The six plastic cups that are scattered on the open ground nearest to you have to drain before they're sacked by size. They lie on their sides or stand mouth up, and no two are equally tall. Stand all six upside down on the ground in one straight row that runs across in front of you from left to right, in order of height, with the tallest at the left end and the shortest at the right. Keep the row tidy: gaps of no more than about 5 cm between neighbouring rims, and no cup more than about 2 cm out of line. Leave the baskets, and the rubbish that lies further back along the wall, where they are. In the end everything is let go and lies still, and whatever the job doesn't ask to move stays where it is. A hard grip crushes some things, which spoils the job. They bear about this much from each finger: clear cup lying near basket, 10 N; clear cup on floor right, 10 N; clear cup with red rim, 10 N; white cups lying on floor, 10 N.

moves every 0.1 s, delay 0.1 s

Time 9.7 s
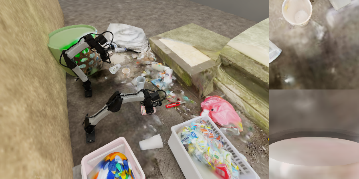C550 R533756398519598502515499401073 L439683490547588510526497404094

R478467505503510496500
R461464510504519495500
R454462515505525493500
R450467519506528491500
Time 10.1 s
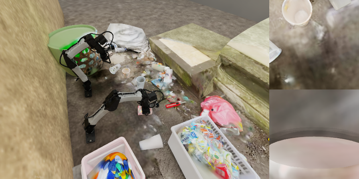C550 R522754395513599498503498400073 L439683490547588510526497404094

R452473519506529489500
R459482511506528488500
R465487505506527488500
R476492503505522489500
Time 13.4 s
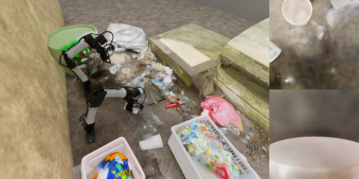C550 R496752398518598494459502409073 L439683490547588510526497404094

R501498501
R501501501500500500500
R501503501
R501505501499500501500
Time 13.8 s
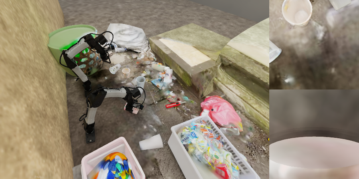C550 R496752398518598494459502409073 L439683490547588510526497404094

R501508501
R501510501498500502500
R501512501498500502500
R501515501497500503500
R501516501497500503500
R501517502498500504500
R502515502498500503500
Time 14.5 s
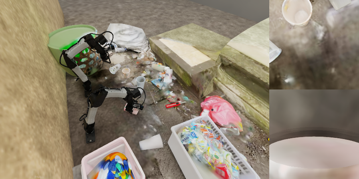C550 R496755397516598492459500409073 L439683490547588510526497404094

R503514503498500503500
R503514503498500503500
R500500500500500500500
R500500500
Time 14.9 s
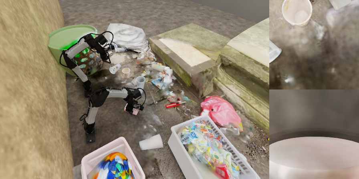C550 R496757397515598491459498409073 L439683490547588510526497404094

hold
hold
R499501500500500500521
R499501500500500500521
R499501500500500500512
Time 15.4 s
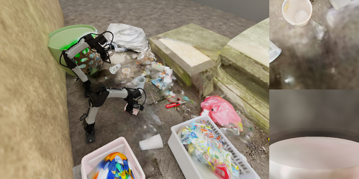C550 R496757398515598491459498409087 L439683490547588510526497404094

hold
hold
hold
R500494500500500501500
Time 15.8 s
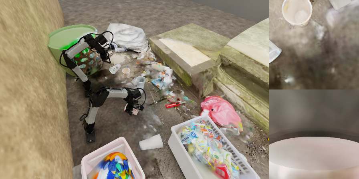C550 R496757397515598491459498409093 L439683490547588510526497404094

R500488500
R500484501503500506500
R500480501506500511500
R499483502508499517500
R493493498509499523500
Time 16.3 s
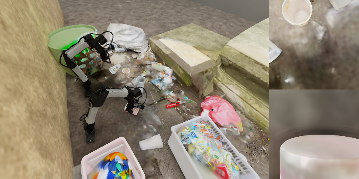C550 R498752399514599495459501409093 L439683490547588510526497404094

R487507495508498528500
R480516495508497531500
R479516497509497530500
R480513498509497529500
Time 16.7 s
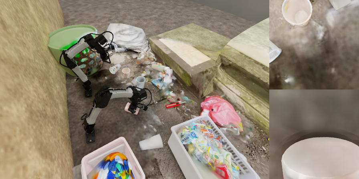C550 R500751399498600502459501409093 L439683490547588510526497404094

R481511499509498526500
R482511499508498524500
R481511499507498521500
R483511499505499517500
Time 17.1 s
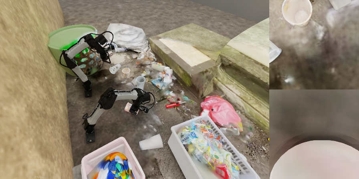C550 R499755399482598509460501408093 L439683490547588510526497404094

R485507498504499514500
R487504498503500512500
R489503498503500510500
R489503497502500510500
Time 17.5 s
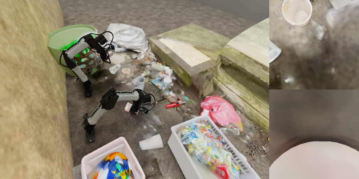C550 R497756399477597510461500408093 L439683490547588510526497404094

R489504497502500510500
R489504497502500510500
R490504497502501509500
R490504497502501509500
R490504497502501509500
R490504497502501509500
R490504497502501509500
R490504497502501509500
R491504497501500508500
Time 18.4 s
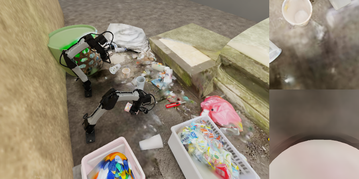C550 R497756399475596511461501408093 L439683490547588510526497404094

R493502498501500506500
R495500499501500504500
R496498500
R498498500
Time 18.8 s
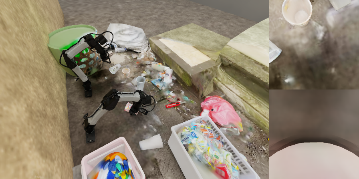C550 R495757399470595512460499408093 L439683490547588510526497404094

R498499500
R498499499
R498499499
R498499499
R498499499
R498499499
R498499499
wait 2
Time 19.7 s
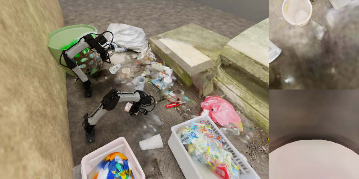C550 R495757399469594513460499408093 L439683490547588510526497404094

hold
hold
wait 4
R500500501500500500495
R500500501500500500495
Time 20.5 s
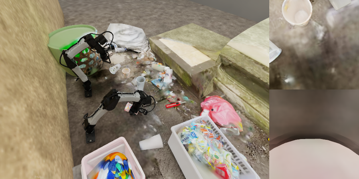C550 R494757398469594513460499408093 L439683490547588510526497404094

R500500500500500500495
R500500500500500500495
R500500500500500500495
R500500500500500500495
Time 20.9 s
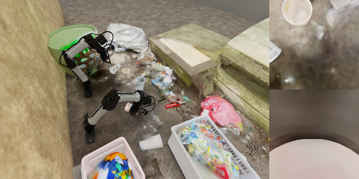C550 R495757399469594513460499408085 L439683490547588510526497404094

R500500500500500500495
R500501500500500500495
R500500500500500500495
R500500500500500500495
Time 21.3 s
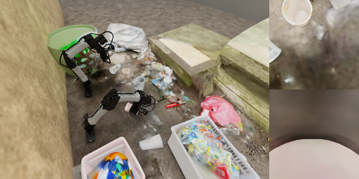C550 R495757399469594513460499408078 L439683490547588510526497404094

R500500500500500500495
R500500500499500500495
R500500500499500500495
R500500500500500500495
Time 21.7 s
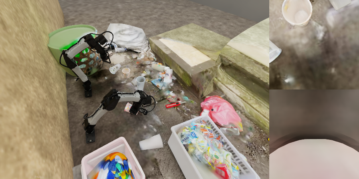C550 R495757399469594513460499408073 L439683490547588510526497404094

R499500500500500500495
R499500500499500500509
R499494500500500498500
R500487500501500497500
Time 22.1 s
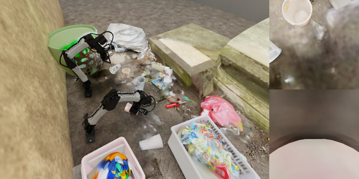C550 R495757399469594513460499408073 L439683490547588510526497404094

R500471501501499491500
R501454502501497486500
R504446507495493476500
R508445511489489467500
R509459516482486462500
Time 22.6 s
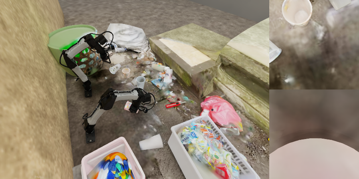C550 R495747399478597512463503407073 L439683490547588510526497404094

R515472520480487459500
R522479520480491456500
R528479519482494452500
R528474521486497448500
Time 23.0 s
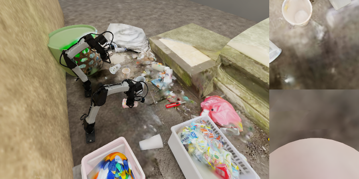C550 R492742406506599492482493402073 L439683490547588510526497404094

R527469525490498445500
R522466528495500443500
R519464530499501442500
R512465528503504442500
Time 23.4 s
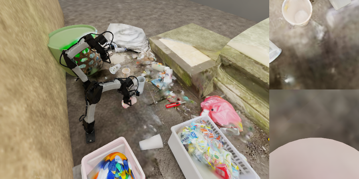C550 R491743411543588478489481402073 L439683490547588510526497404094

R507464526508505442500
R500465521512507445500
R494467517516507448500
R491471512518508454500
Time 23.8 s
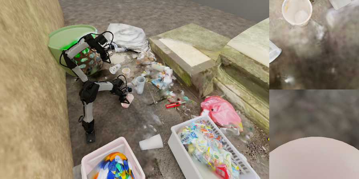C550 R488743417576562477487481403073 L439683490547588510526497404094

R487475507519507460500
R487478504519507467500
R487481501518506472500
R493485501515506478500
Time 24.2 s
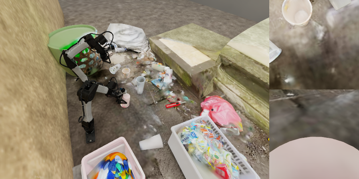C550 R483742418590540480482491402073 L439683490547588510526497404094

R497489500511506483500
R499489500510505486500
R499487499509505488500
R498486500509504489500
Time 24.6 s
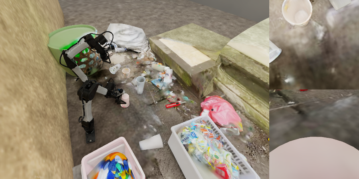C550 R482743418592533480480496402073 L439683490547588510526497404094

R498487499508504490500
R498487500508503490500
R498487500507503490500
R498487500507503490500
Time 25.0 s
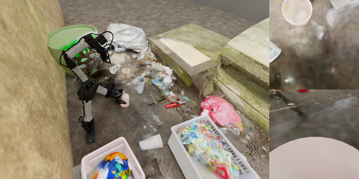C550 R482743418593532480480497402073 L439683490547588510526497404094

R497488499506503491500
R497489499506503491500
R497489498506503491500
R497489498506503491500
R497488499506503491500
R497488499506503491500
R497488498506503491500
R497488498506503491500
R497488499506503491500
R497488499506503491500
R497488499506503491500
R497488499506503491500
R497488498506503491500
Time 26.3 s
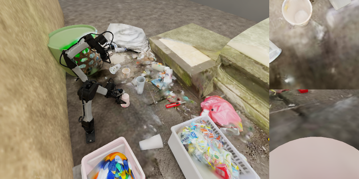C550 R482742418593532480480498402073 L439683490547588510526497404094

R498489499506503492500
R500490499506503493500
R501490500506503494500
R501491500505502495500
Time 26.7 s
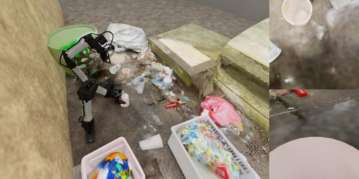C550 R481742418593529480479499402073 L439683490547588510526497404094

R500491501505502495500
R500492501505502495500
R501495501504502495500
R501498502503502495500
R501498502503502496500
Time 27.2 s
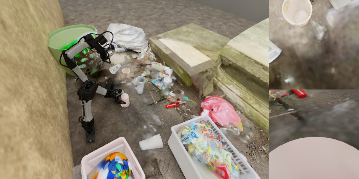C550 R481741418594528479478500402073 L439683490547588510526497404094

R501499503502502496500
R502498504503502495500
R502498504503502495500
R502500505503501497500
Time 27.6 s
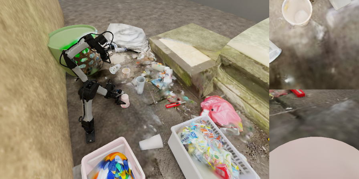C550 R481743417594527478477498403073 L439683490547588510526497404094

R500500500500500500500
hold
hold
hold
R500500501501500500522
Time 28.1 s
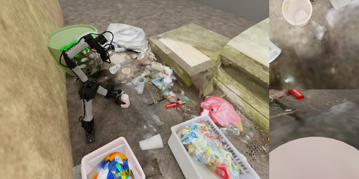C550 R482743417594525477477499403073 L439683490547588510526497404094

R500500501501500500522
R500500501501500500512
hold
hold
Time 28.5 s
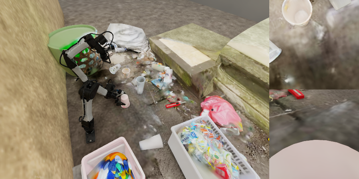C550 R482743417594525477477499403093 L439683490547588510526497404094

hold
R500496501 L507504501501501498500
R500493501502500499500 L513508502502501496500
R500484501505500498500 L528518504505503491500
R501475501508500497500 L541522505507504485500
R501463502510497499500 L552522503510505480500
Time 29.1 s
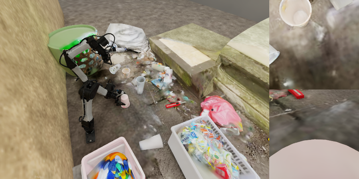C550 R482743417594526477477499403093 L442690490547588510525497403094

R502452502511495500500 L559517504511505476500
R501450501507489506500 L563513502512504473500
R500454500501483512500 L564511501511503471500
R497459497495476516500 L563509496510503470500
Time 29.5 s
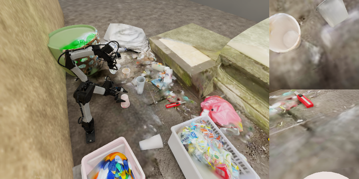C550 R481730420595529486483511402093 L456704488558581510517500401094

R494461495491471518500 L562505494510502469500
R485463494489466516500 L560503490509502469500
R479465495489462514500 L558504487507502470500
R474470495490463511500 L554505483505502471500
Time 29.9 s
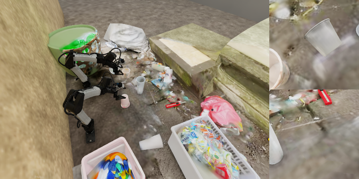C550 R479715418590542509506508401093 L470714483574567510511503401094

R473476495491465508500 L550504479504502470500
R476485497492472505500 L545499476503502469500
R480491499494477503500 L541494474502501468500
R488495500496485501500 L538489474500501468500
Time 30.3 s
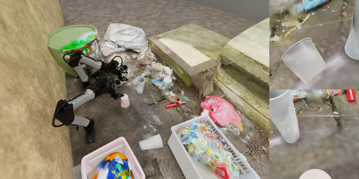C550 R472706416581550531534504406093 L482725475585553506505504400094

R494496500498490499500 L535486473499502467500
R497495500500494498500 L531484473498502467500
R499493499501496498500 L526483472497502467500
R500491499502498497500 L521479475496502469500
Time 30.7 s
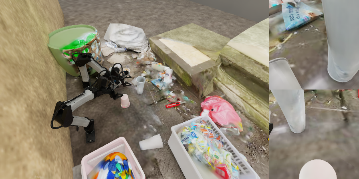C550 R470708417576554536542501409093 L491731465594535501500503400094

R501490498503498497500 L516476479496502471500
R501489499503498497500 L510474487496500475500
R501489499503498497500 L506476490497500480500
R501489499503499497500 L502478495497499485500
